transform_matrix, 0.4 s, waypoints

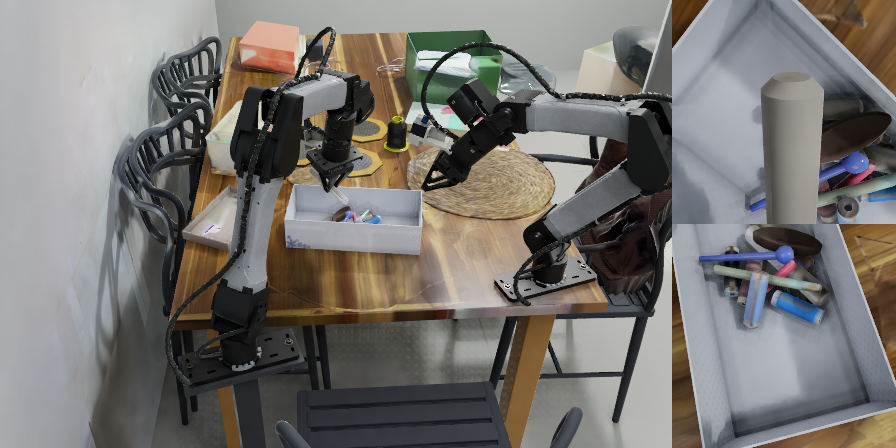R 205 -140 150, 36 52 -78, 78 -62 -6, 30. L 299 42 125, 19 7 -98, 30 -95 -1, 14. Camera -790 398 873, 76 -26 -60, -33 -95 -1
right matrix: 0.514 0.779 0.360 0.205 0.584 -0.625 0.518 -0.140 0.628 -0.056 -0.776 0.150; gripper: 0.030
left matrix: 0.932 0.305 0.194 0.299 0.297 -0.952 0.069 0.042 0.206 -0.007 -0.979 0.125; gripper: 0.014

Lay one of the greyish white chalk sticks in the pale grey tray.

right matrix: 0.762 0.608 0.224 0.248 0.565 -0.793 0.230 -0.052 0.317 -0.048 -0.947 0.118
left matrix: 0.972 -0.185 0.142 0.339 -0.185 -0.983 -0.018 0.133 0.143 -0.009 -0.990 0.131; gripper: 0.009
